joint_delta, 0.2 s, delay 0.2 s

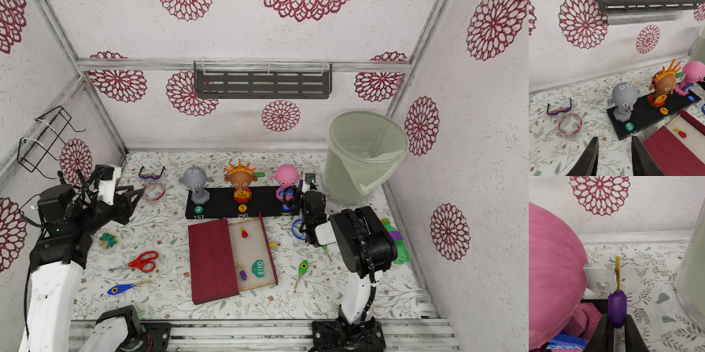R joints 15 108 39 50 10 8, 464 -210 96, 95 8 -29, 6 -100 -6, 15. L joints 15 51 52 -27 35 14, 298 285 304, 86 -37 -34, -39 -92 1, 29. Camera -134 -58 887, 64 -1 -77, -1 -100 1

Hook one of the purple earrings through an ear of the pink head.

R516497481524516486485 L500500500500500500501
